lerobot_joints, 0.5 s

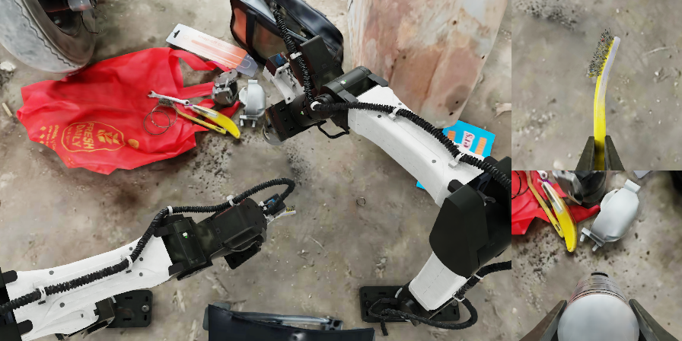R joints 31 109 87 -46 -12 3, 362 -49 106, 20 37 -91, 54 -82 -21, 58. L joints -65 81 43 -21 -1 -7, 144 13 65, 24 -45 -86, -85 -52 3, 9. Camera 32 38 834, 29 -5 -96, -2 -100 4
{"right_j1.pos": 31.4, "right_j2.pos": 109.4, "right_j3.pos": 86.8, "right_j4.pos": -45.6, "right_j5.pos": -11.9, "right_j6.pos": 2.7, "right_grip.pos": 61, "left_j1.pos": -65.0, "left_j2.pos": 81.1, "left_j3.pos": 42.6, "left_j4.pos": -21.4, "left_j5.pos": -1.5, "left_j6.pos": -6.6, "left_grip.pos": 10}

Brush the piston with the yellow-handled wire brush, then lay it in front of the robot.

{"right_j1.pos": 31.6, "right_j2.pos": 113.4, "right_j3.pos": 81.5, "right_j4.pos": -38.7, "right_j5.pos": 0.8, "right_j6.pos": 0.4, "right_grip.pos": 18, "left_j1.pos": -65.5, "left_j2.pos": 88.3, "left_j3.pos": 38.5, "left_j4.pos": -12.8, "left_j5.pos": -0.9, "left_j6.pos": -1.7, "left_grip.pos": 0}
